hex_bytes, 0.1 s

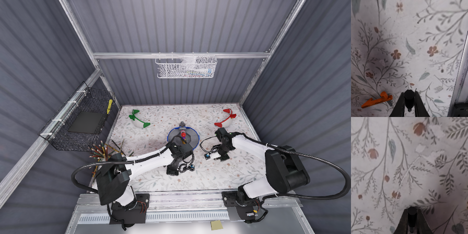R 263 778 287, -17 98 -7, -31 2 95, 12. L -20 730 202, -4 100 -2, -10 -2 -99, 11. Camera 792, -1 77 64, 100 1 0

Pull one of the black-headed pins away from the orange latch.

800800800800800800FFF83A7D78457FD804847FFF
